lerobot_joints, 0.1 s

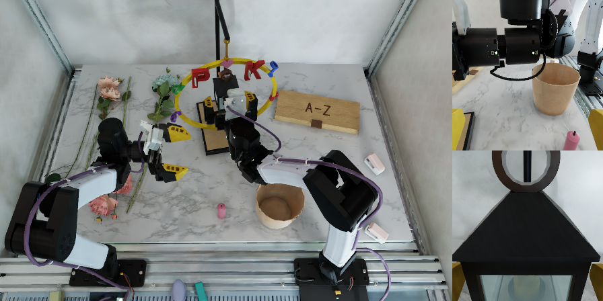R joints 45 104 56 48 32 0, 433 -22 227, 98 18 0, 18 -98 1, 93. L joints -9 84 33 45 81 5, 260 88 216, -3 -100 0, -100 3 2, 91. Camera -158 -9 950, 50 -1 -87, -1 -100 1
{"right_j1.pos": 44.8, "right_j2.pos": 104.4, "right_j3.pos": 56.2, "right_j4.pos": 48.4, "right_j5.pos": 32.5, "right_j6.pos": -0.3, "right_grip.pos": 100, "left_j1.pos": -9.1, "left_j2.pos": 84.3, "left_j3.pos": 33.4, "left_j4.pos": 44.7, "left_j5.pos": 81.0, "left_j6.pos": 5.0, "left_grip.pos": 98}

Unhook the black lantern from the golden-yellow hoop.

{"right_j1.pos": 44.8, "right_j2.pos": 104.4, "right_j3.pos": 56.2, "right_j4.pos": 48.4, "right_j5.pos": 32.4, "right_j6.pos": -0.1, "right_grip.pos": 100, "left_j1.pos": -9.1, "left_j2.pos": 84.3, "left_j3.pos": 33.4, "left_j4.pos": 44.7, "left_j5.pos": 81.0, "left_j6.pos": 5.0, "left_grip.pos": 99}
